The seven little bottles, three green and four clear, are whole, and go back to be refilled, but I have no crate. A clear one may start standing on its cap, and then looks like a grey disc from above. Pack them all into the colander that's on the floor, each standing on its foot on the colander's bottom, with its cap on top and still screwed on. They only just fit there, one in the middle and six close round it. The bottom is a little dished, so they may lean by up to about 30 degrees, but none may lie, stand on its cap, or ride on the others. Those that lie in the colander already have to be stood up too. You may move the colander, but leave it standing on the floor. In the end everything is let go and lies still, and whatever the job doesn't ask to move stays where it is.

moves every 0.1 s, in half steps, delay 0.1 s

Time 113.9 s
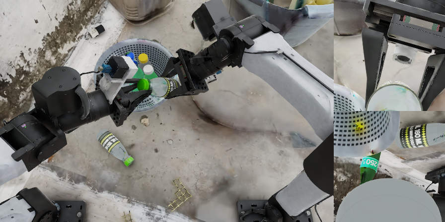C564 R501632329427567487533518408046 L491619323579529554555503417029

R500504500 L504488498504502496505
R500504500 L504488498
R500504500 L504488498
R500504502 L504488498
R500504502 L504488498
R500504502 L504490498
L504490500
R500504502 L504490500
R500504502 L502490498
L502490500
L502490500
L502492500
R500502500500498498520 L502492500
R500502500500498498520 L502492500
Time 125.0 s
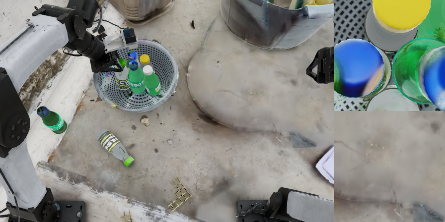C564 R589611330499590543600501500061 L466656362545588515526503404029

hold
hold
hold
hold
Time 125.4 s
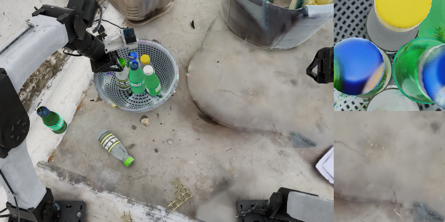C564 R589611330499590543600501500061 L466656362545588515526503404029

L500500498500500500514
L500500498500500500514
L500500498500500500509
hold
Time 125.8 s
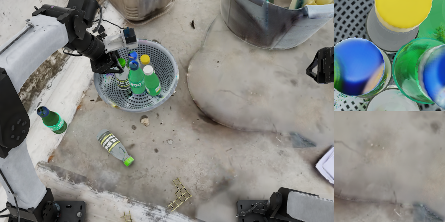C564 R589611330499590543600501500061 L466656362545588515526503404042

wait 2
L494480497
L489458495
L483432494
L481416494
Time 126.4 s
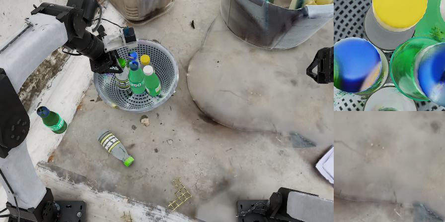C564 R589611330499590543600501500061 L466652362545588514526502404042

L481414474503506506506
L481418454501510510506
L489438435502516518500
L494452426505520524500
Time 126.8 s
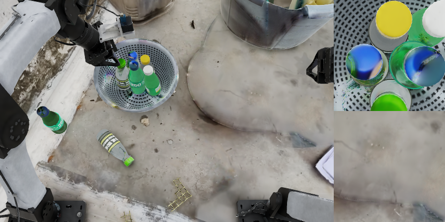C564 R589611330499590543600501500061 L465643360545588514524503403047

L501470423507524527500
L501488423507526529500
L496504426506524532500
L494510432506524532500
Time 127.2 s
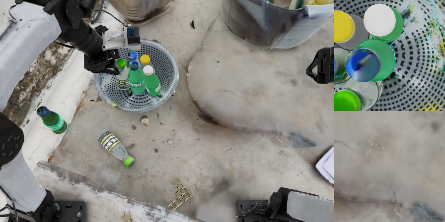C564 R589611330499590543600501500061 L469639349537592510510507401047

L495512436508524531500
L495512438510524531500
L495512438510522531500
L495512440512522531500
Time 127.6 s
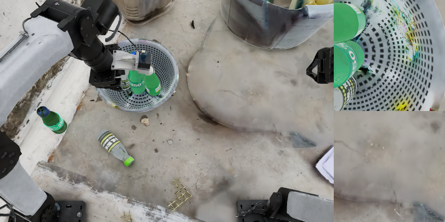C564 R589611330499590543600501500061 L472643338526596506495507400047

L493514442511522529500
L491514443513524529500
L492514447513524529500
L494514448515524526500
